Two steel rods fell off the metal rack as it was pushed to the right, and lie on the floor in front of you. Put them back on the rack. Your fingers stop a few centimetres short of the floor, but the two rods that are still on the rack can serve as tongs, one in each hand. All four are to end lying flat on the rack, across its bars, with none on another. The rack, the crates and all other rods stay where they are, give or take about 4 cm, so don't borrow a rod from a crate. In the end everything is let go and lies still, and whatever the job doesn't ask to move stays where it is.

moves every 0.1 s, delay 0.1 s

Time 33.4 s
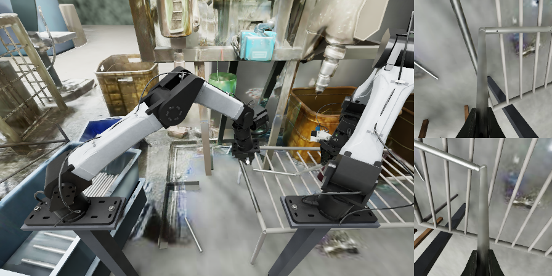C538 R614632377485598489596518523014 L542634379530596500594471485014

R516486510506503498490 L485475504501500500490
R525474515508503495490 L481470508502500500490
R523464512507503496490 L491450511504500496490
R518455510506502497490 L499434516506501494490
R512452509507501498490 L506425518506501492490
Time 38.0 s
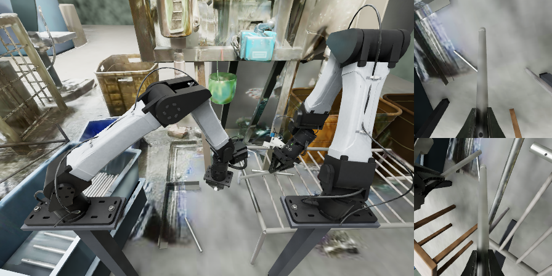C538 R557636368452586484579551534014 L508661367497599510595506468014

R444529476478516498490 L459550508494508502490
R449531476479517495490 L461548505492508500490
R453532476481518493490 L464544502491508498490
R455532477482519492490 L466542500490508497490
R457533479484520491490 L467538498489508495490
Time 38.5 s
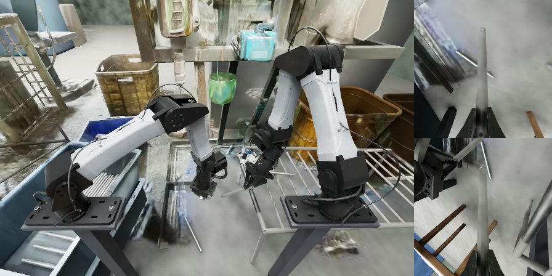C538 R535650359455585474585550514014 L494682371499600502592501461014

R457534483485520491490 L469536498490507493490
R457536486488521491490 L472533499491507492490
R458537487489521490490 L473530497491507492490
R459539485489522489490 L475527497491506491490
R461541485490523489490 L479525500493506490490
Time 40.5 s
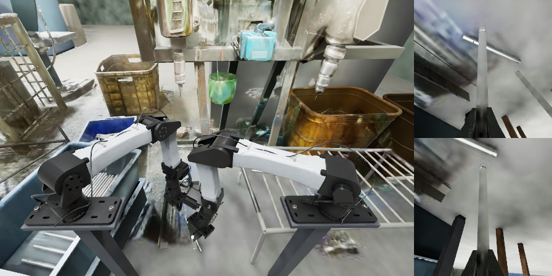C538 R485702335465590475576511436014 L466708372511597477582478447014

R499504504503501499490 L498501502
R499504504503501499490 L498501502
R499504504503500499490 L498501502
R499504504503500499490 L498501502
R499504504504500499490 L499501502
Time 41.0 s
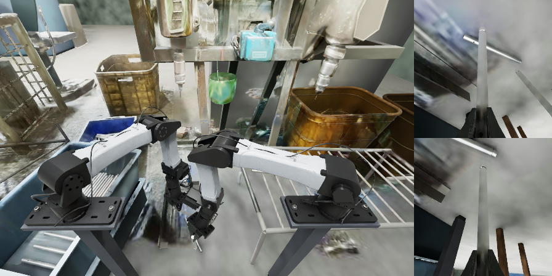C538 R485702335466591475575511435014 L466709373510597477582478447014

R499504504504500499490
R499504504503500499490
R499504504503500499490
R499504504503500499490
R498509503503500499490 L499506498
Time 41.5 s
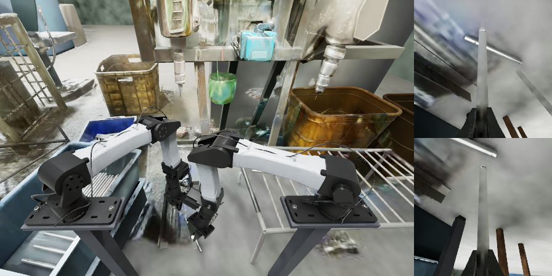C538 R485702335466591475575511435014 L465709373510597477582479447014

R497515501503500498490 L499512497
R496520503503500499490 L497517497
R497522505503500499490 L495519497
R499519510503500499490 L494516499
R501515513 L493513501501500499490
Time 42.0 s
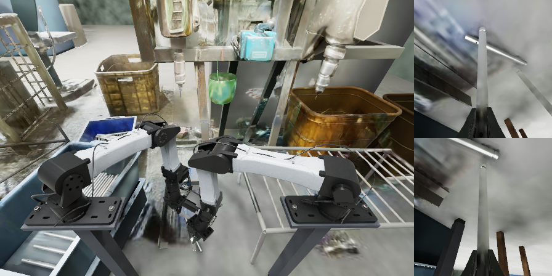C538 R484708335466591475576511435014 L464715372510597477582479447014

R507510509502498500490 L492507499
R514507508501498500490 L492504496500501500490
R519506510500499500490 L493502494
R523505512499500500490 L494502492499500501490
R525504513499500501490 L495502492
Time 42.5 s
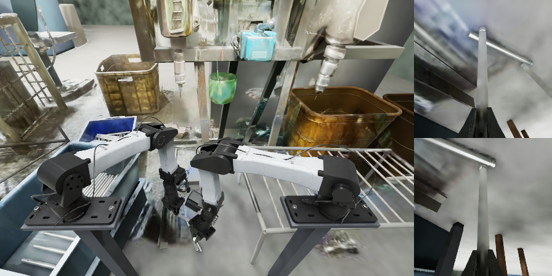C538 R487710337466590474576510435014 L462717372510597476582479447014

R526504515500500501490 L495501492
R527504516501500501490 L495501491
R528504517 L495502491
R528504518501499500490 L495501491
R528504519 L495501491
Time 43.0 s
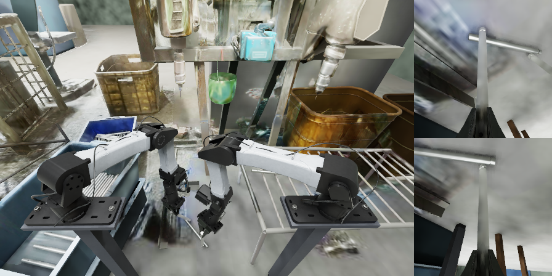C538 R495710343463589473573510433014 L462717372510597477582479447014

R525503520502498501490 L495501491
R523503521 L495501490
R519503521502498500490 L495501490
R513503522503499501490 L495501490
R507502521503499501490 L495501490
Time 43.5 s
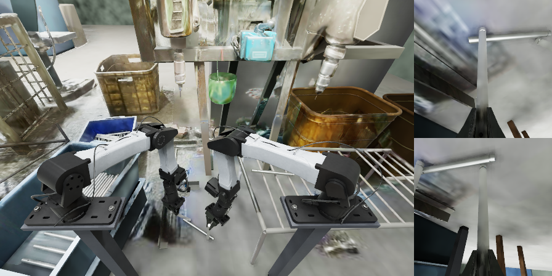C538 R502709351461588473572511432014 L462717372510597477582479447014

R504502519503499501490 L495501490
R499499514503499500490 L498499495499500501490
R496496510 L501496501500500500490
R490491508504500499490 L505489508501500500490
R485486508506501499490 L508482516502500499490
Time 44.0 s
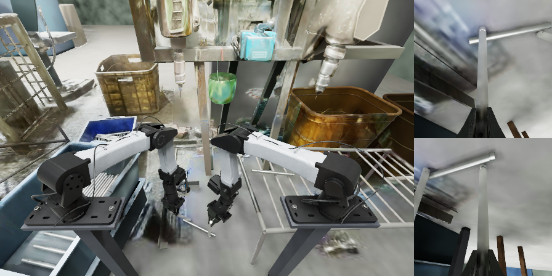C538 R504709354460588473572512432014 L462717372511597477582479447014

R486478505506500498490 L511473518
R483470505508498498490 L514465522503500497490
R484466509510495499490 L517459524504500494490
R486465512512492500490 L518457523504500491490
R493471510514490499490 L512462522505498488490
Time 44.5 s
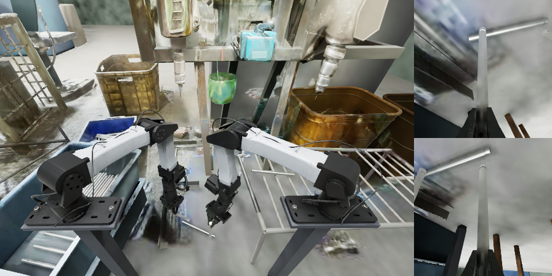C538 R503702350465590474574510434014 L461711370510596475582478447014

R499476506516488497490 L507468522506497486490
R507484502518486494490 L498476520507496487490
R512489501520485492490 L494481519509496489490
R520496499521485490490 L490486519511496493490
R526501496521484488490 L487488519511496497490
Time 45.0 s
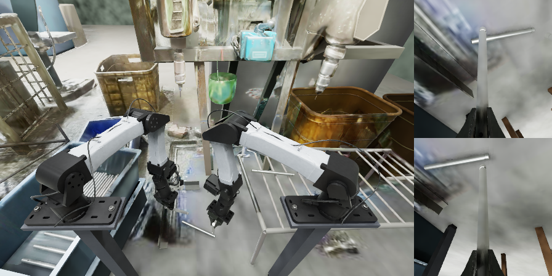C538 R508697346473595482584514448014 L456705372521596482583473451014

R529506495520484487490 L483495510509496500490
R530510494520483488490 L478502502508497503490
R521519498518484492490 L483506503504498504490
R515528498515486495490 L487510503500500505490
R514528499510490497490 L494511500497501504490
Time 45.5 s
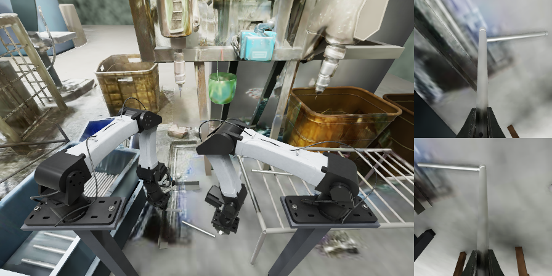C538 R515700340483598496594515469014 L448707371519598491586479455014

R506523504508494499490 L499509501496502503490
R499513507506497500490 L504505505498502501490
R496508507505499501490 L507502508
R498505506504499500490 L508501508
R500504505504499499490 L506500507
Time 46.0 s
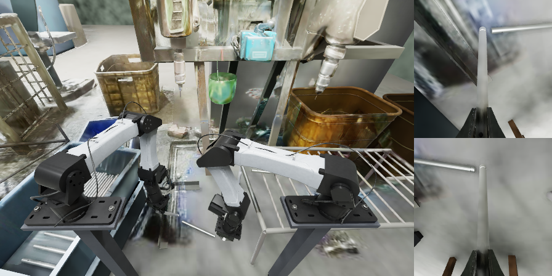C538 R517707339483598497595516474014 L446710370516598486587479455014

R501504504504499499490 L505500506
R501503504504499499490 L505500505
R501503504504499498490 L505500505
R501503505504500499490 L505500505
R501503505504500499490 L505500505
R501503505504500499490 L505500505
R502503505504500498490 L504499505
R502503505504500498490 L504499503
R501503505504500498490 L503499501
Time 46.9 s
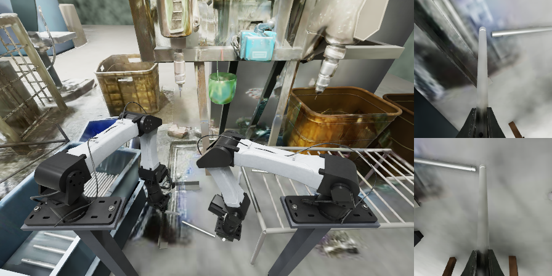C538 R517707338482598498595517474014 L447710371516598486587480455014

R501503505504500498490 L503499501
R501503506504500498490 L503499501
R502503506504500498490 L502499501
R502503505504500498490 L502499501
R503503505503500498490 L502499502
R502503505504500498490 L502499501
R502503505504500498490 L501499502
R503503505503500498490 L501499502
R503503505503500498490 L501499502
R502503505504500498490 L501499502
R501507501502499499490 L501505500
R500511497501499499490 L500510498
R499515496501498500490 L500516494499501500490
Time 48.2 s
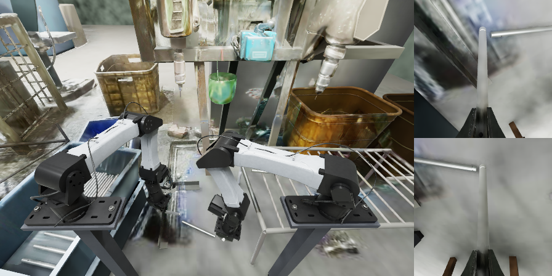C538 R516708338482598498595517474014 L447710371516598487587480454014

R500518496502497499490 L500519490
R500517499503498499490 L501517491
R499514500503498499490 L503513492499502500490
R498510502503499500490 L504508495
R498507503503499500490 L504505496500502500490
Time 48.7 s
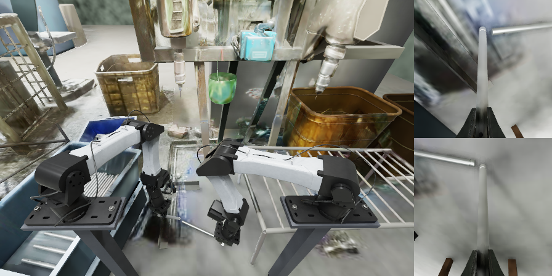C538 R516713336481598496596518477014 L448717369515598485586480453014

R500505503503499499490 L502502497
R500504504503500499490 L501501498
R500503504503500499490 L500501498
R501503504503500499490 L500501498
R501503503503500499490 L500501498
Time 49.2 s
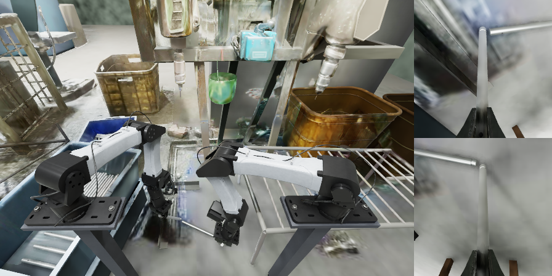C538 R515714336480598496596518477014 L448717368515598485585480452014

R502503503503500499490 L500501498
R501503503503500499490 L500501498
R501503503503499498490 L500501498
R501503503503499499490
R501503503503500499490
R502503503503500499490
R502503503503500498490
R502503503503500498490
R503503506505500498490
R504504509506500497490
R504504509506500497490
R504503509506500497490
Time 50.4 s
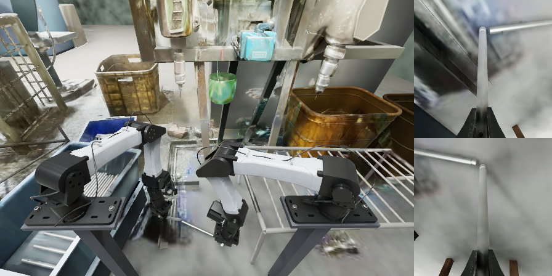C538 R515714336480598496596518477014 L448718368515598485585480452014

R504503508506500497490
R504503507506500497490
R504503507506500497490
R504503507505500497490
R504503507505500498490
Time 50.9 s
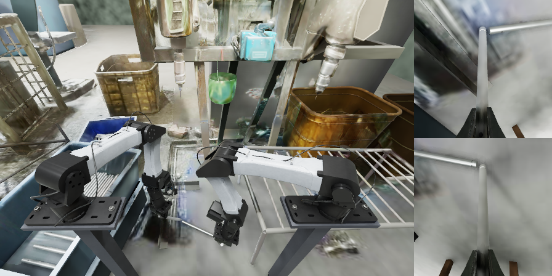C538 R515714336481598497596518477014 L448718368515598485585480452014

R504503507505500498490
R504503507505500498490
R504503507505500498490
R504503507505500498490
R503503506504500498490
R501502505504500499490
R499501504
R499500503
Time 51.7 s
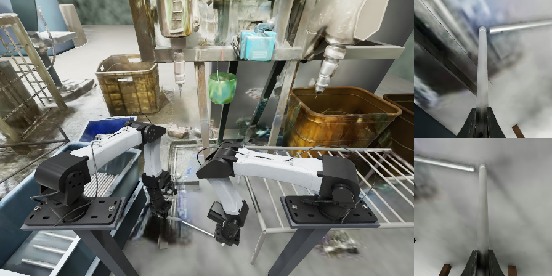C538 R516715337482598500596517477014 L448718368515598485585480452014

R499500502
hold
hold
hold
hold
hold
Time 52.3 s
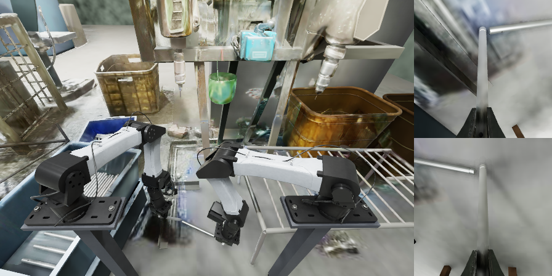C538 R517715338483598501596517477014 L448718368515598485585480452014

hold
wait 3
R499501495500498500490
R498502491499496500490
R498503490499496500490
R499503491499497499490
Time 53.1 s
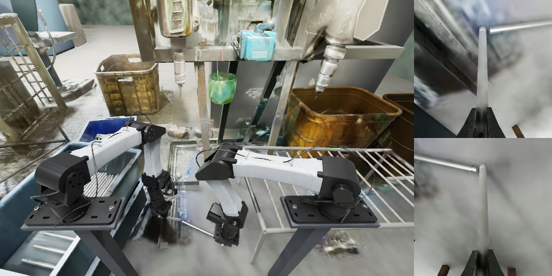C538 R515715337482598502596518480014 L448718368515598485585480452014

R501502494
R502501496
R504501498
R504501498
R504501498
R504501498
R504501498
R504501498
R503501498
